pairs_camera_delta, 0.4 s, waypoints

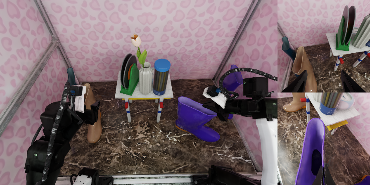R 291 56 636, -57 3 82, 48 -79 37, 3. L -195 40 591, 19 -50 85, 98 14 -14, 63. Camera 892, -2 -64 -77

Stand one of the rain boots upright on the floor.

R: position x=-100 y=+94 z=-23 rotation rx=-7.2 ry=-18.3 rz=-16.7 grip=-3 | L: rotation rx=+0.0 ry=+0.0 rz=+0.1 grip=+1
